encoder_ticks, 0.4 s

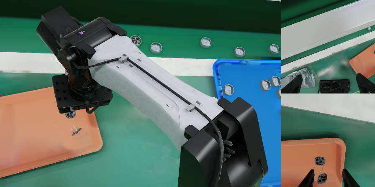R joints 55 122 95 -66 0 24, 226 13 43, -3 -3 -100, 50 -86 1, 50. L joints 22 62 90 -92 11 20, 189 353 302, 47 -1 -88, 0 -100 1, 94. Camera 0 1 705, 40 -15 -90, 25 -93 26
2671,3434,3132,1296,2046,2325,50,2299,2757,3073,1003,2170,2271,94

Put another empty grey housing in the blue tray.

2508,3252,2925,1354,2061,1615,51,2299,2757,3073,1003,2170,2271,95
